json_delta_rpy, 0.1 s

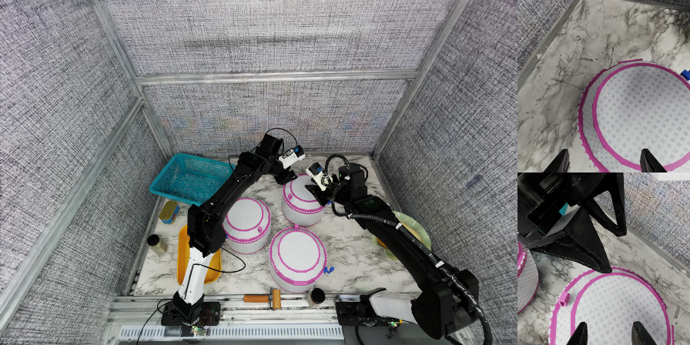R 377 -130 260, 69 52 -49, 68 -70 21, 30. L 453 -65 241, 35 -66 -67, -91 -40 -9, 52. Camera -104 47 903, 64 2 -77, 0 -100 -2

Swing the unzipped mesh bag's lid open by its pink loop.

{"right": {"position": {"x": -5.8, "y": 12.9, "z": -13.5}, "rotation": {"roll": 1.8, "pitch": 1.3, "yaw": -1.2}}, "left": {"position": {"x": 3.8, "y": 5.6, "z": -5.8}, "rotation": {"roll": 0.9, "pitch": 0.6, "yaw": 1.0}, "grip": 0.58}}
